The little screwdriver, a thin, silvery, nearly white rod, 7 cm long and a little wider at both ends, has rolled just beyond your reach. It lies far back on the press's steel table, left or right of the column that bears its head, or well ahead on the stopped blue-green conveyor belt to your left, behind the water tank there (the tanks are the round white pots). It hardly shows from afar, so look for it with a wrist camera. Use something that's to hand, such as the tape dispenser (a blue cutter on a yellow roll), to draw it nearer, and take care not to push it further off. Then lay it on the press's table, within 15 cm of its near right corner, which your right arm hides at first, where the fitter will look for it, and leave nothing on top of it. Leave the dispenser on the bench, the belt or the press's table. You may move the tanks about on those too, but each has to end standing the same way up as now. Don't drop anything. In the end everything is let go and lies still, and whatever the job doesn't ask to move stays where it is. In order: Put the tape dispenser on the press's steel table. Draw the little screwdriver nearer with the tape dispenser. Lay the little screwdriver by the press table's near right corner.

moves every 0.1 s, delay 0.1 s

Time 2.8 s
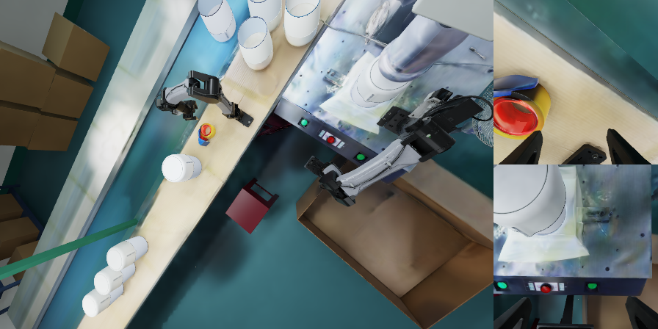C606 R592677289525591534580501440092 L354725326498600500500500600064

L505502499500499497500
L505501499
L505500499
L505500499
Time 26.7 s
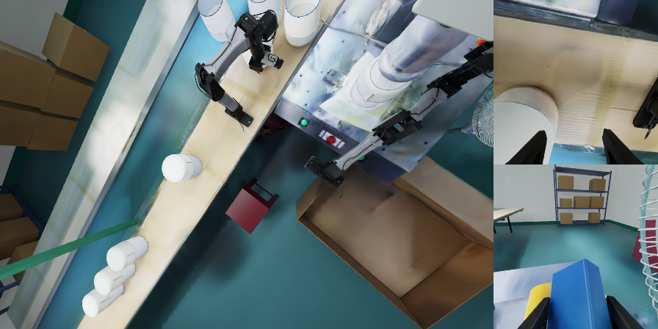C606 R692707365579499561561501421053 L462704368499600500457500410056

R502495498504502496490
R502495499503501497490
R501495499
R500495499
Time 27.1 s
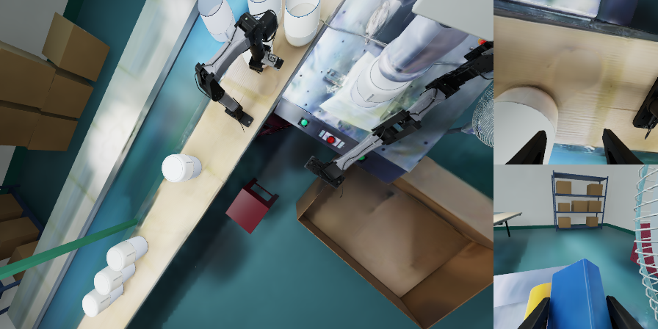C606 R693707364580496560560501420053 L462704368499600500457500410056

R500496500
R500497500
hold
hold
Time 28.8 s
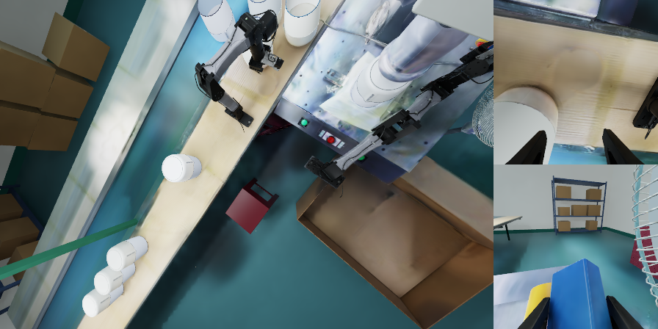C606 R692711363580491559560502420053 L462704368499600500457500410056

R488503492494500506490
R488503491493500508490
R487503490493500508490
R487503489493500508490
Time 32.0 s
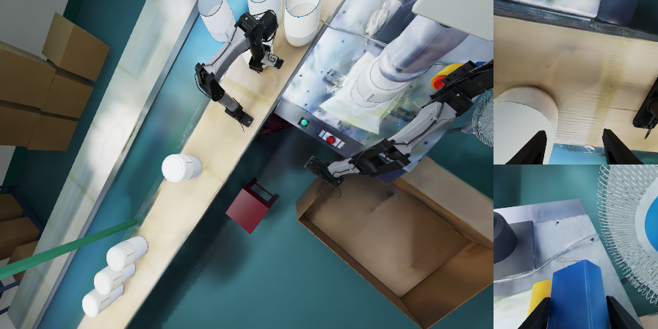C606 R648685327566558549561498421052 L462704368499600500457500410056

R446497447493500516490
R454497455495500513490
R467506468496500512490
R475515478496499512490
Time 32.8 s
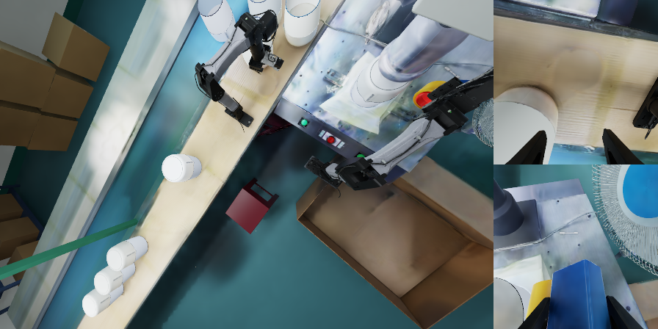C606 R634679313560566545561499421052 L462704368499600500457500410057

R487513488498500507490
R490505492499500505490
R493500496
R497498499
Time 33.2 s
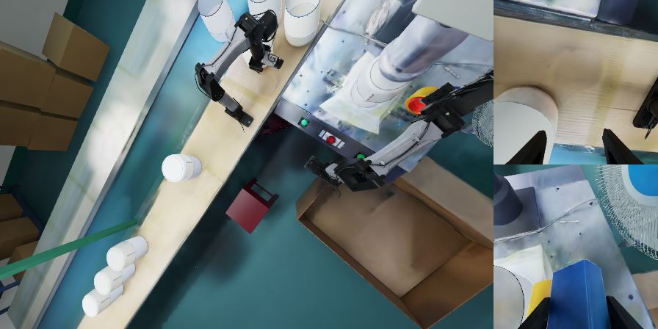C606 R631683310556570544561501421052 L462704368499600500457500410057

hold
hold
hold
R502499500
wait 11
R491504486497501503490
R480510470493502507490
R471510449492509510490
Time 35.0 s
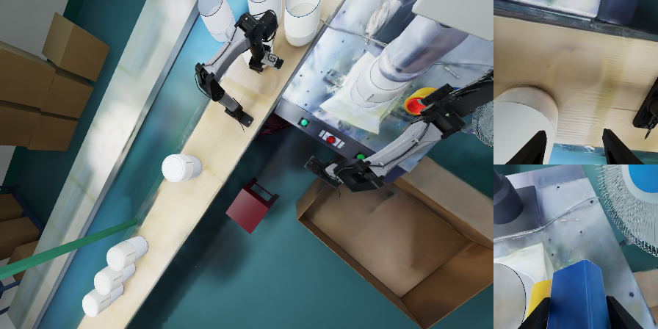C606 R630683309555571543560502420052 L462704368499600500457500410057

R463510433491515512490
R450512437492519513490
R440515446492522513490
R430522466491522513490
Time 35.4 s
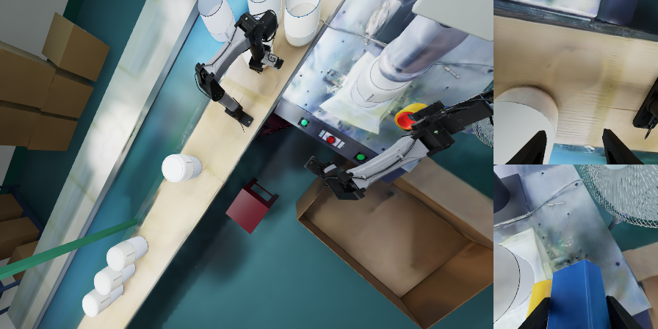C606 R620681292555576535549504413052 L462704368499600500457500410057

R423527482491520513490
R422529493491519512490
R425530493491520511490
R427528494491520511490
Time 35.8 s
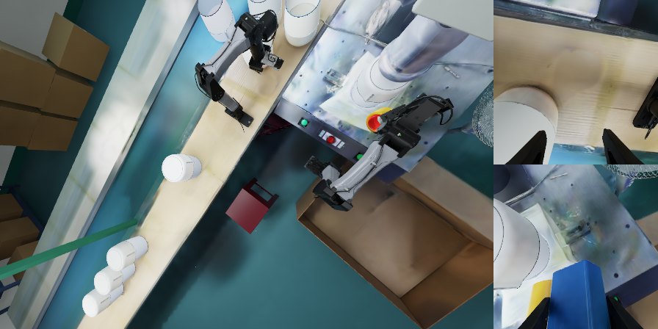C606 R595684293550582529540507409052 L462704368499600500457500410057

R429526494491520510490
R430526498490520512490
R432526504488521513490
R436526513488523515490
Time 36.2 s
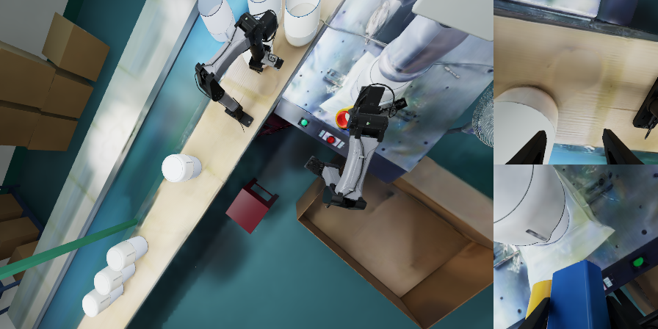C606 R569690299538589524532512406052 L462704368499600500457500410057

R437526518487524517490
R441528522487526522490
R442529525487528525490
R445530528486529528490
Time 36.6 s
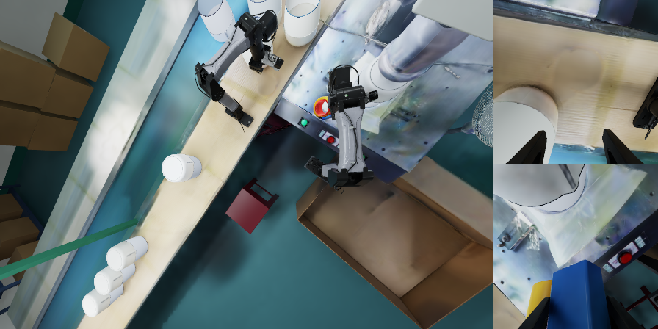C606 R549696312523596517512514402052 L462704368499600500457500410057

R444530530486529530490
R445531533487525530490
R446532536488522530490
R452533535491516528490
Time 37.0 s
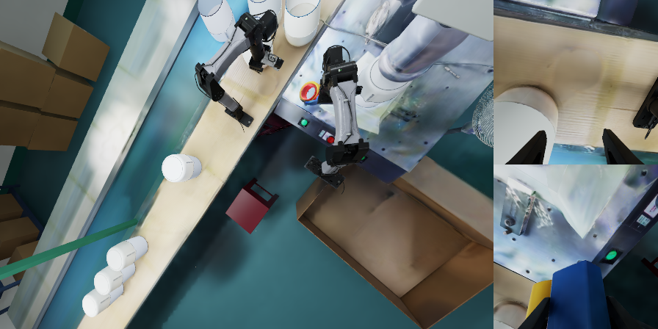C606 R535703327497599511483510402052 L462704368499600500457500410057

R456534533494512527490
R465536525496507524490
R473537521497504523490
R483546512494502520490
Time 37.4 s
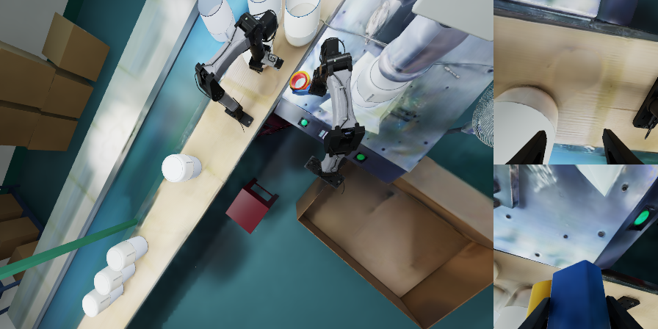C606 R523710340475596515470507405052 L462704368499600500457500410057

R492554505491502518490
R494553499491501514490
R493547495492500512490
R491540492493499510490
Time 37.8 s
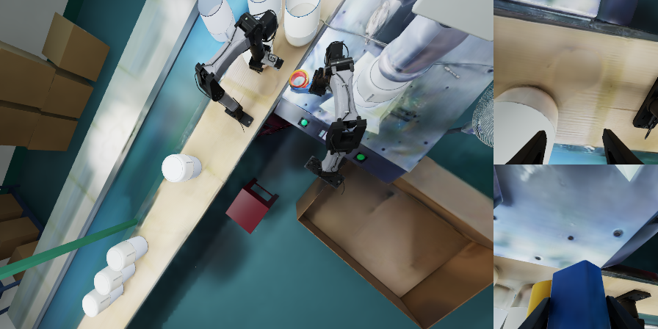C606 R523721344462591517466503406052 L462704368499600500457500410057

R490537490493498509490
R492537487491498507490
R494537485490498506490
R494536485490498505490
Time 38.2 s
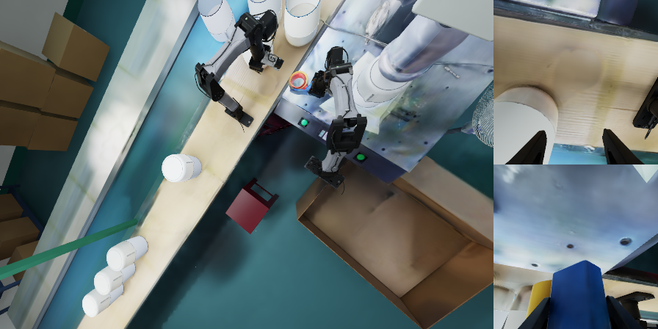C606 R522727345458589518466503406052 L462704368499600500457500410057

R494535485490498505490
R494534483489498504490
R494534481489498504490
R494531480488498504490
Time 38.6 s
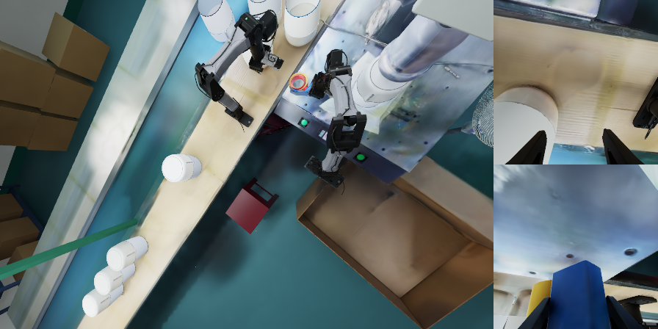C606 R522731346457588519465503406052 L462704368499600500457500410057

R494528480488498504490
R494524482489498504526
R494522481489498504526
R494522481489498503521
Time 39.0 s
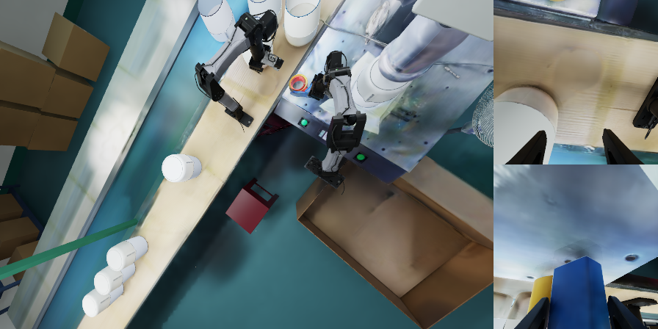C606 R521733346456588519465502406067 L462704368499600500457500410057

R496523479488498502500
R498523480488498501500
R499519482490499501500
R499511486493499500500
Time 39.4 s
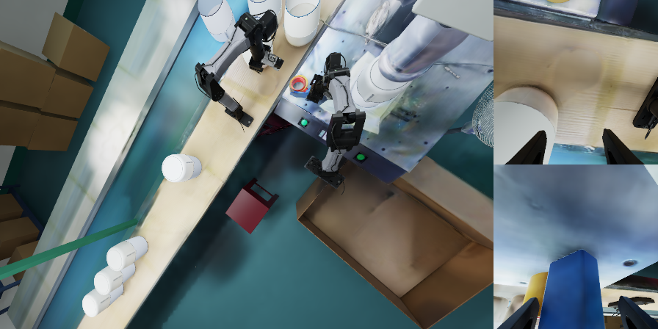C606 R520737344454587514466498406077 L462704368499600500457500410057

R500503490495500500500
R500499495
R500499495
R500499496
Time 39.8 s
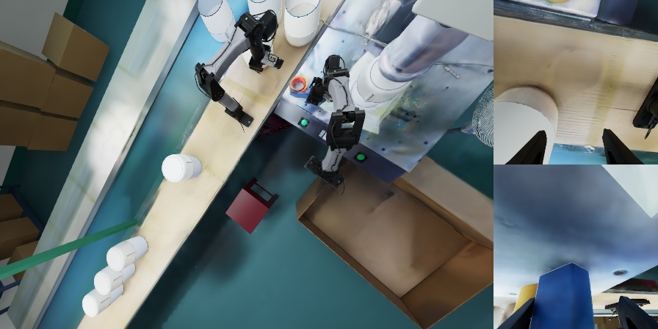C606 R520738341453588511467494406077 L462704368499600500457500410057

hold
hold
hold
R500498502
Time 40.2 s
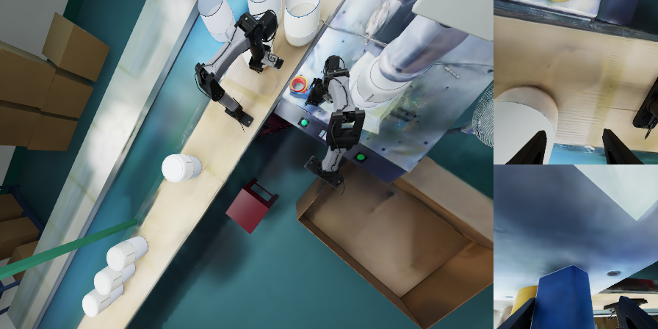C606 R520739340453588509467492406078 L462704368499600500457500410057

R500498503
R500498503
R500499503
R500499503
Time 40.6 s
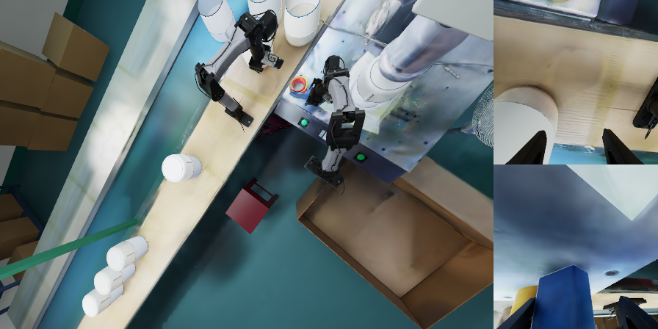C606 R520739340453588508467491406078 L462704368499600500457500410057

R500499503
R500499503
R500499503
R500499503
R500499503
R500500503
R500500503
R500500502
R504502493496501497500
R508505483491501494500
R511492479489500488500
R513479477487499483500
R517463487493495477500
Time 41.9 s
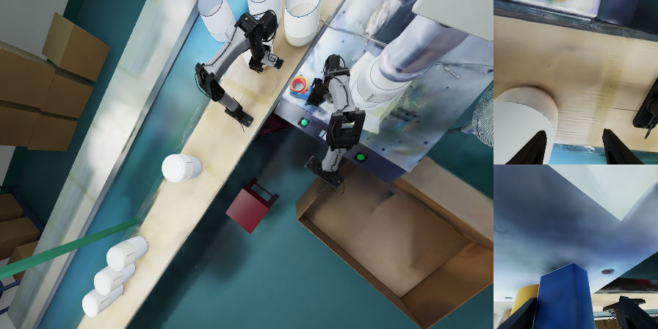C606 R522737339457590506466490406078 L462704368499600500457500410057

R516455495499490473500
R528463480501483468500
R542475462500478463500
R556485440497475460500
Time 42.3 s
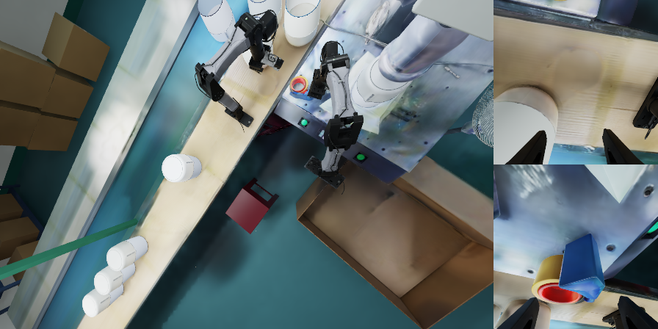C606 R526723341476597507473501404078 L462704368499600500457500410057

R563479432499472458500
R562474432501469458500
R561475435502466458500
R561479444503464461500
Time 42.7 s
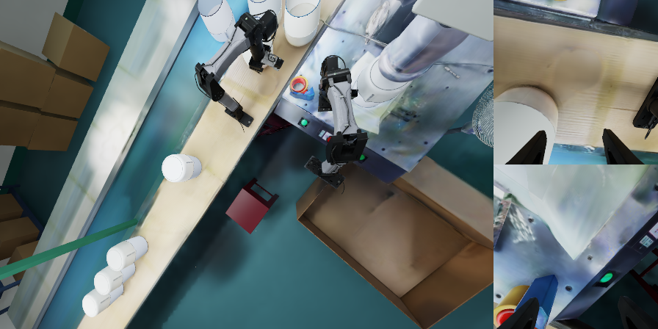C606 R541719322509600504499504400078 L462704368499600500457500410057

R562482454505464463500
R567484470508467468500
R574485480510470472500
R582486491511476475500
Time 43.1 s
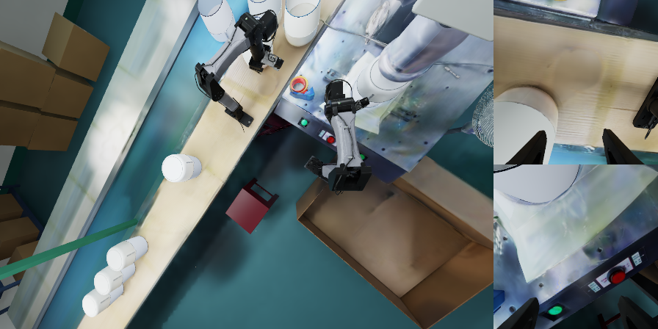C606 R557715305532594513532503405078 L462704368499600500457500410057

R585487499511479477500
R587487505511481478500
R586488508510482480500
R583488509510482481500
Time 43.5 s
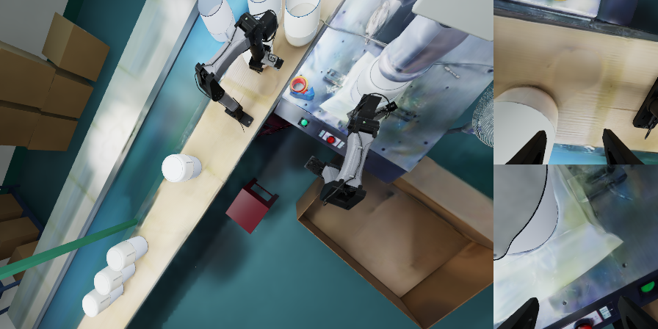C606 R583715299544587524543503410078 L462704368499600500457500410057

R581486510511482482500
R582489509510484482500
R583493508508486483500
R582495514507489484500
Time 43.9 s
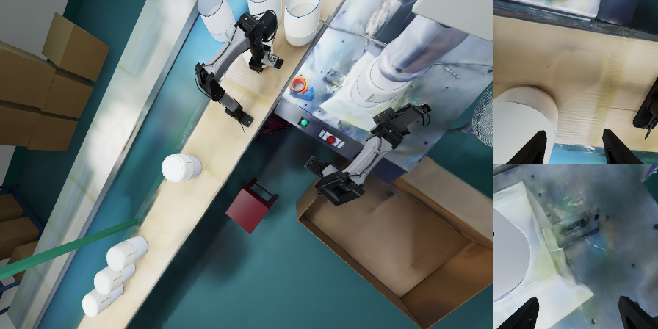C606 R610715296550581531549504413078 L462704368499600500457500410057

R582491522508491484500
R578485541509491483505
R573483552510493483505
R560484564509493485506
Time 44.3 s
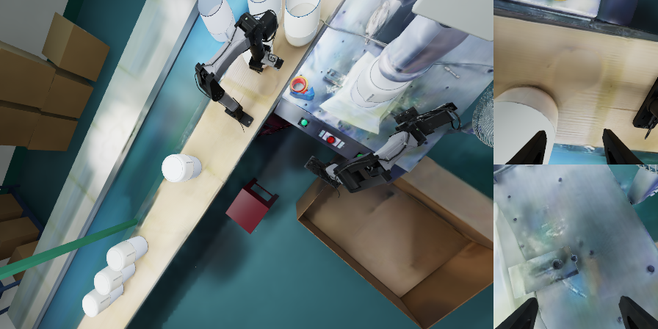C606 R632721300551578535553503415081 L462704368499600500457500410057

R551487571508493487500
R544486578508492487506
R542486581509493486500
R541489571509495486500
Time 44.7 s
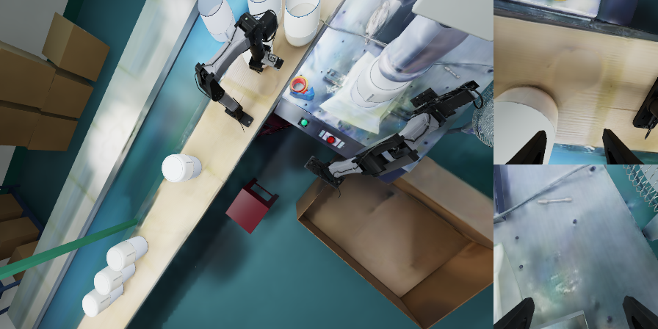C606 R647722320553574541559503419088 L462704368499600500457500410057

R539491561509497487500
R537495549509498487500
R535496542509499487500
R533501537509500488500
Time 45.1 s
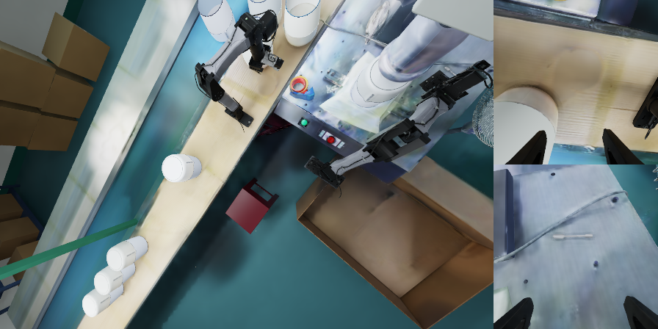C606 R658726337555569547563503422089 L462704368499600500457500410057

R532505534509500488500
R530508532508500489500
R528509530507500490500
R520499524506500491500
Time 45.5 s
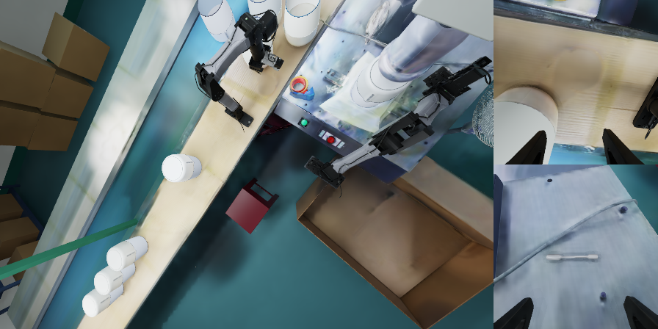C606 R666734345558565549563503422089 L462704368499600500457500410057

R513490518506500491500
R508482513506500491500
R507480513506500491500
R506481512506500492500
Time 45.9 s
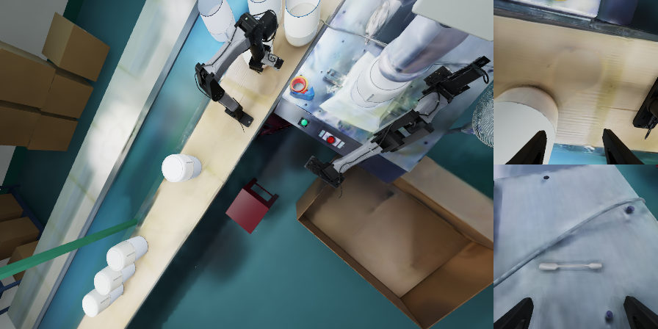C606 R669737347558564550563503422089 L462704368499600500457500410057

R506482512505500492500
R505484510505500493500
R505487507504500494500
R505490503503501496500
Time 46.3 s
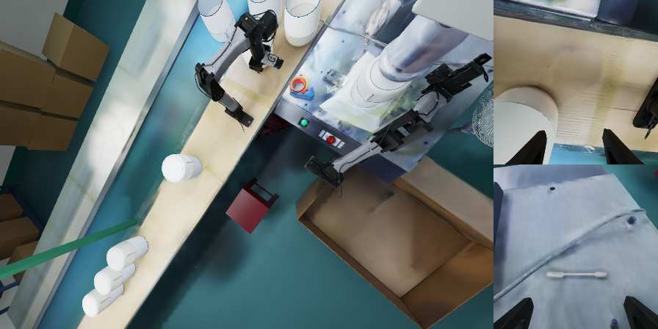C606 R669734350560560552564503423089 L462704368499600500457500410057

R504494500501501497500
R503498498
R502499498
R501501498
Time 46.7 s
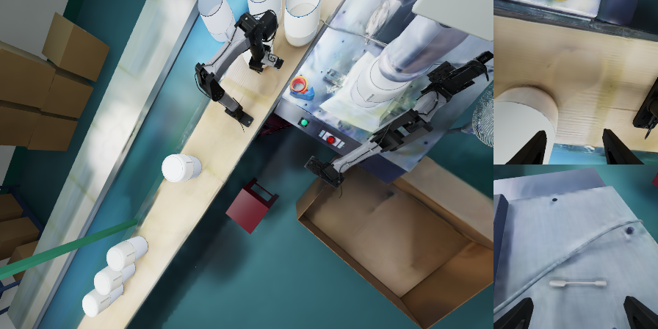C606 R670732351562557554564503423089 L462704368499600500457500410057

R500501498
R500501498
hold
hold
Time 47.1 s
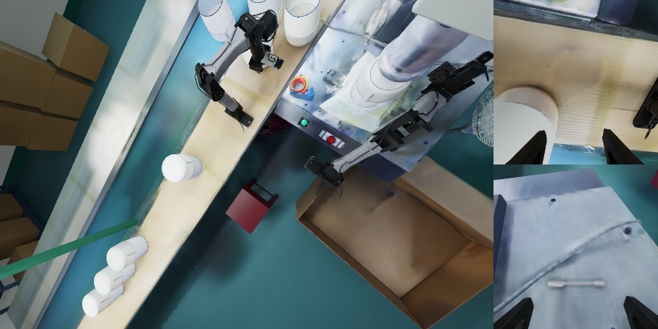C606 R670732350563557553563503423089 L462704368499600500457500410057

R505508505
R510515511499500501500
R513518515
R511525513499500502500
R503530507497499504500
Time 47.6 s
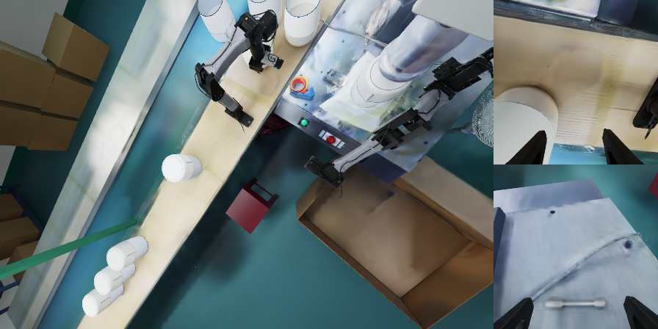C606 R675731354565553555563503422089 L462704368499600500457500410057

R498530503497499504500
R495529500497499504500
R494528500497499504500
R494524500497499504500
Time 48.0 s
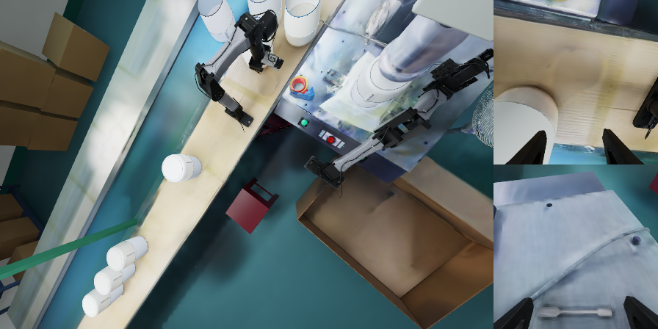C606 R676736355565554554563503422089 L462704368499600500457500410057

R495523500497499504500
R495520500498499503500
R495517500498499503500
R495516501498499503500
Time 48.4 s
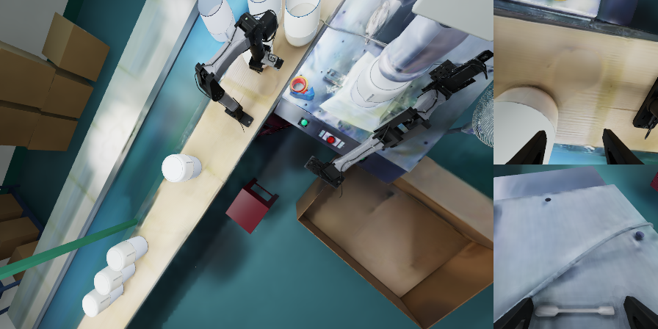C606 R676738355564555554563503422089 L462704368499600500457500410057

R495516501498499503500
R495515500498499503500
R496511501
R496511500
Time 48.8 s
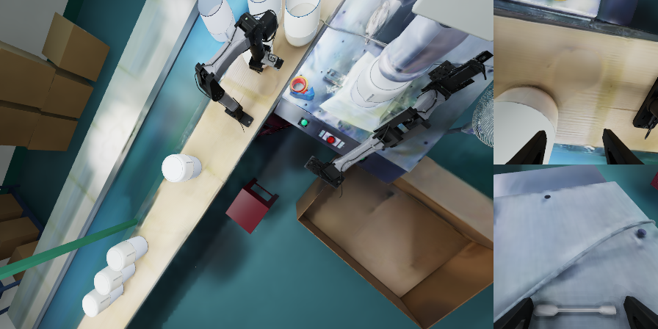C606 R676740355564555553563503422089 L462704368499600500457500410057

R496513500
R496515500
R496515500
R496514500
R496515499
R496515499498499503500
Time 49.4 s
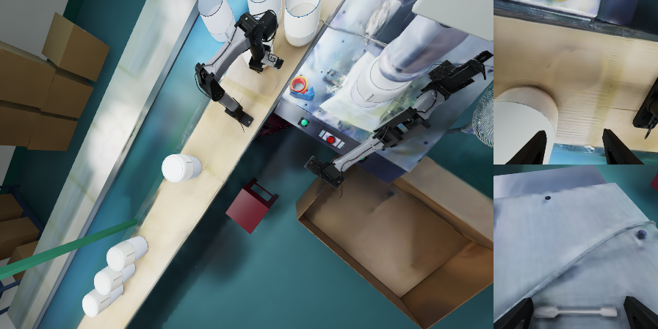C606 R676739355564555554563503422089 L462704368499600500457500410057

R495515499498499503500
R495515499498500503500
R495514498498500503500
R496514498498500503500
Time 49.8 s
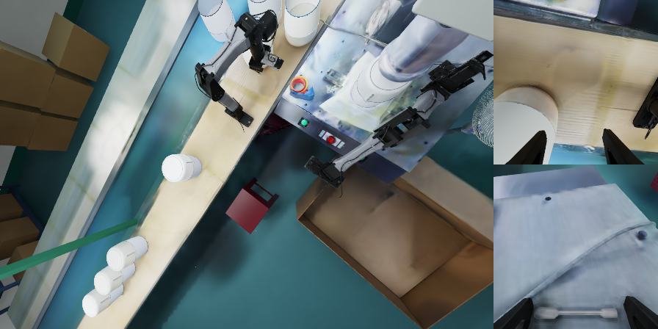C606 R676739356564554554563503422089 L462704368499600500457500410057

R495514498497500503500
R495514498497500503500
R495513497497500503466
R495513498497499503466
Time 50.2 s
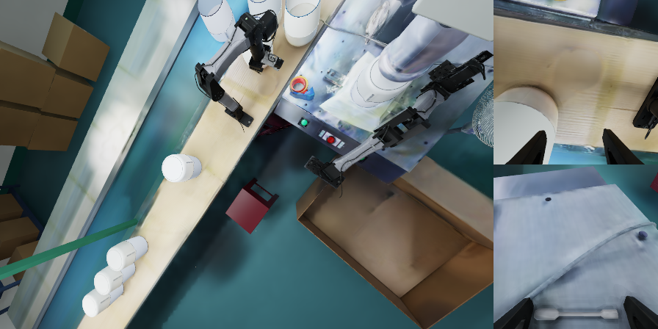C606 R676739356564554555563503423081 L462704368499600500457500410057

R497513495497500503481
R499513493497500503483
R498513494497500503483
R498513494497500503483
R499513493497500503490
R499513494497500503490
R498513494497500503490
R499513493497501503490
R499513493497501503490
R498513494497500503490
R499513494497500503490
R499513493497500503490
R497506492496500504490
R496499491495500505490
R495488490495501505490
R494476489495501504490
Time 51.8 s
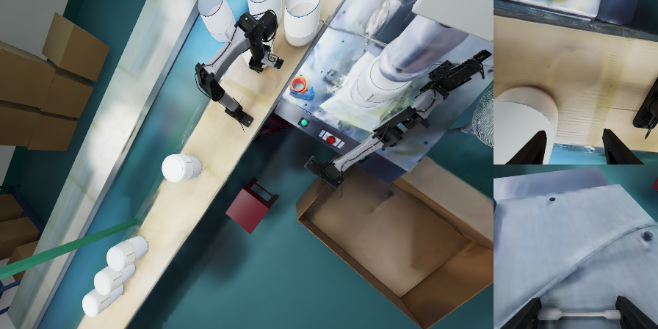C606 R675740357564554555564503423073 L462704368499600500457500410057

R492458485497501503490
R490440482499501501490
R487431467500503500490
R488422456502505497490
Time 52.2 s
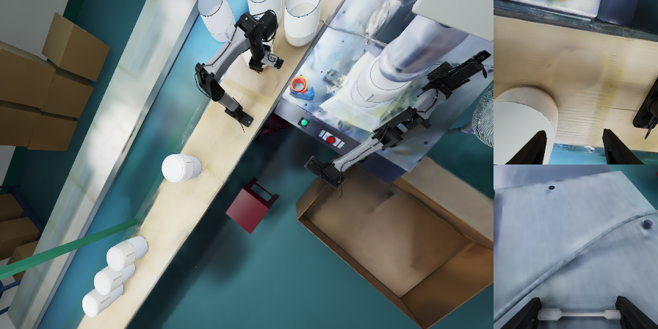C606 R671740354559562551563503423073 L462704368499600500457500410057

R490419441503507496490
R495416431504510494490
R500414423505512492490
R501414423506512491490
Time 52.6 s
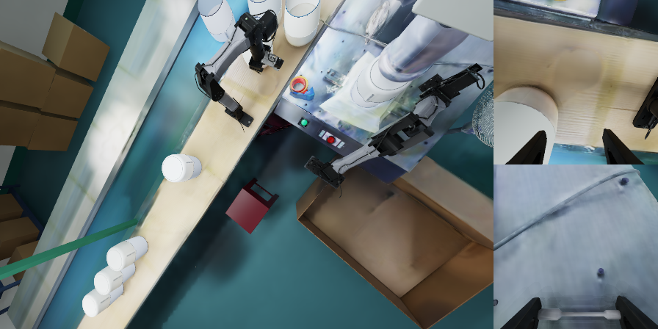C606 R661737336554572543560503420073 L462704368499600500457500410057

R500417425507512490490
R498421427506512489490
R495431428506512489490
R493439429506512488490
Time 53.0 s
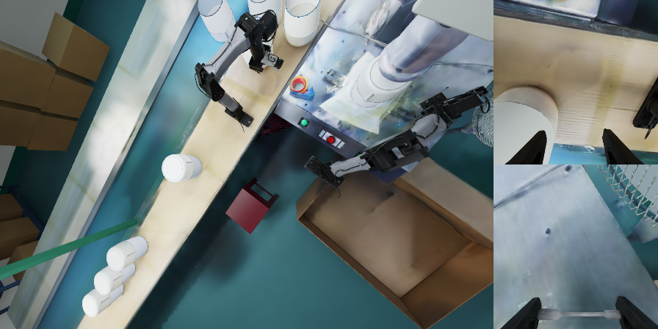C606 R657728311557574535550503413073 L462704368499600500457500410057

R490451432506512488490
R489459436506512488490
R488467442505511487490
R489471446506511486490
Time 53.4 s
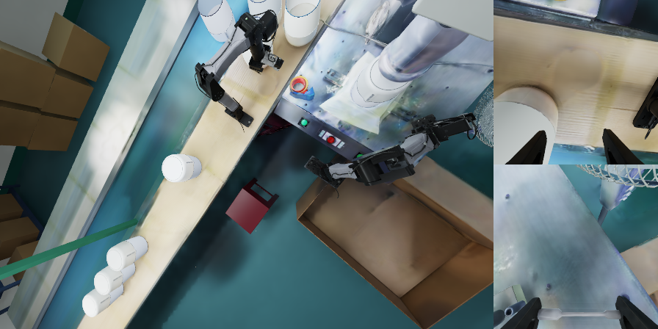C606 R648730288557578526539503408073 L462704368499600500457500410057

R491474449506511484490
R493476450505511484490
R502472459506509481490
R510469468506508479490
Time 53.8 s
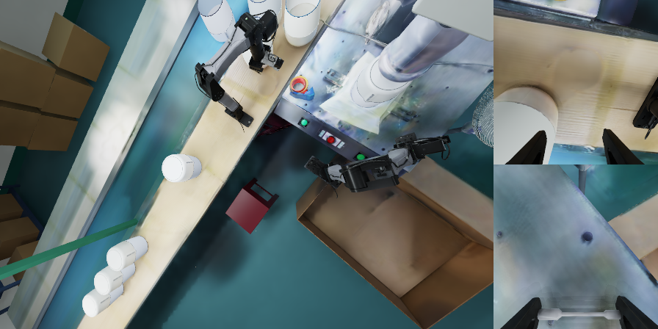C606 R636739270555582518528502404073 L462704368499600500457500410057

R516472482506505480490
R518478491505503481490
R517482495504502484490
R515486496503502487490
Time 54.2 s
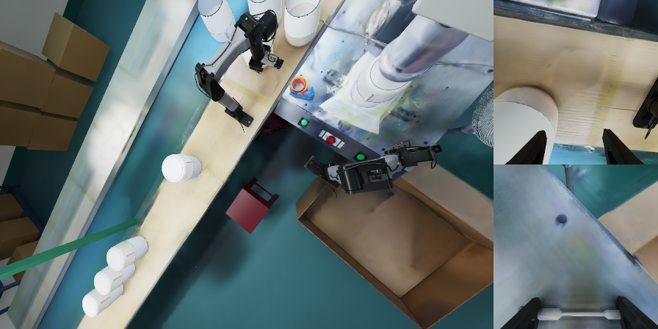C606 R635741264560578517524502403073 L462704368499600500457500410057

R513489496502502490490
R511493495502502491490
R506498494501502494490
R502503493501502496490
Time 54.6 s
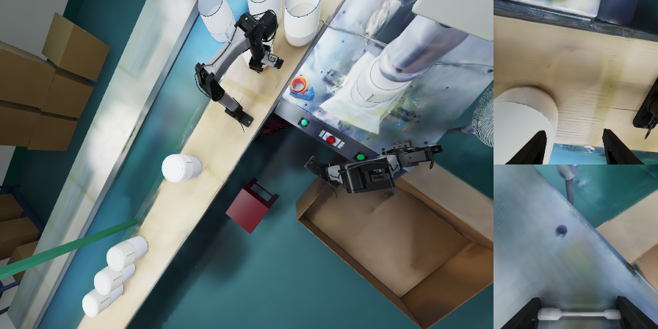C606 R638741265565574518524503403073 L462704368499600500457500410057

R499505492
R497506491499502500490
R495506490499502502520
R494505490499502502520
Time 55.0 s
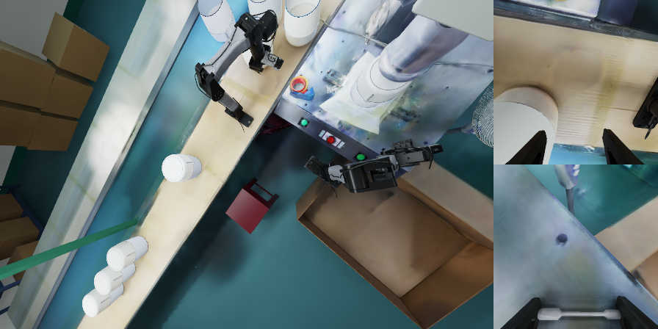C606 R640740265569570519524503403074 L462704368499600500457500410057

R487511488497502507516
R479517487496502511500
R476505486496502512500
R473493485496502512500
